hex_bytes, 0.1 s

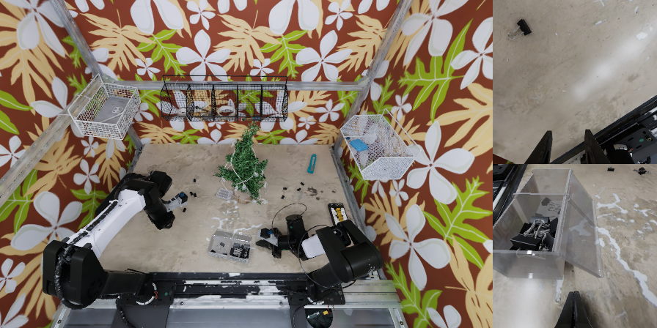R 55 876 292, -87 48 12, 15 1 99, 0. L -306 769 335, 1 100 2, 69 0 -72, 28. Camera 891, 0 77 64, 100 0 0

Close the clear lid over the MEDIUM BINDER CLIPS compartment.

800800800800800800FFF8067FF7FB7FF7F77FEB12
